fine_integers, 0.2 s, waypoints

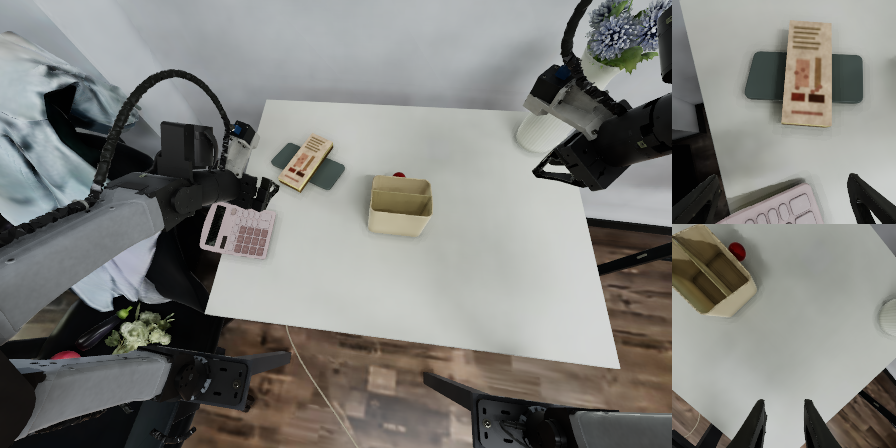R 370 -245 247, 28 21 -94, 72 -70 5, 29. L 389 252 104, 59 -21 -78, -33 -94 1, 93. Camera 97 12 614, 38 10 -92, 12 -99 -6
37027,-24536,24742,-27650,-11832,-5301,2860,38899,25158,10393,28158,-4678,9867,9320

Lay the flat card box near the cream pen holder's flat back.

35831,-25932,27078,-28244,-10130,-6230,2956,40109,23462,9381,27453,-5329,10822,9320
